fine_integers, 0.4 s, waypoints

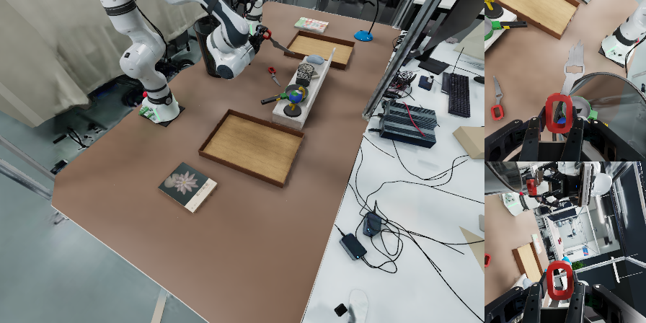R 392 -144 365, -2 100 0, 25 1 97, 40. L 165 20 329, 0 -48 -88, -85 -46 24, 41. Camera 839 -1129 866, -29 49 -82, 87 49 -1
39204,-14431,36472,-2498,-20839,-20708,4028,16470,1958,32947,23460,-13182,3395,4059

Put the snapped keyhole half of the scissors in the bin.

39227,-14416,36448,-2488,-20870,-20699,59,6215,2214,31637,27144,-13358,925,125
